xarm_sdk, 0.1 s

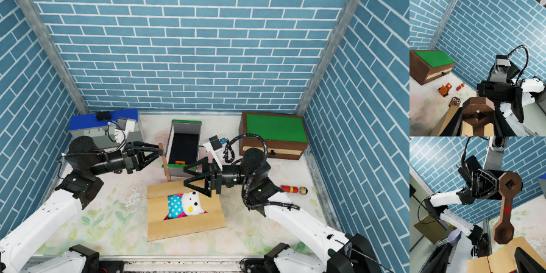R 185 -16 320, -5 100 4, 84 6 -54, 73. L 250 70 351, 26 -97 5, -79 -18 59, 34. Camera -132 -48 875, 64 -2 -77, -1 -100 2
right.set_servo_cartesian([185.5, -16.2, 319.8, -85.7, -57.2, -0.7])
right.set_gripper_position(664)
left.set_servo_cartesian([249.8, 69.9, 351.2, 84.8, -53.4, 19.0])
left.set_gripper_position(304)

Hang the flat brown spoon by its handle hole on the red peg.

right.set_servo_cartesian([185.5, -16.2, 319.6, -85.8, -57.1, -0.6])
right.set_gripper_position(669)
left.set_servo_cartesian([230.6, 66.2, 380.3, 76.4, -56.3, 22.6])
left.set_gripper_position(0)
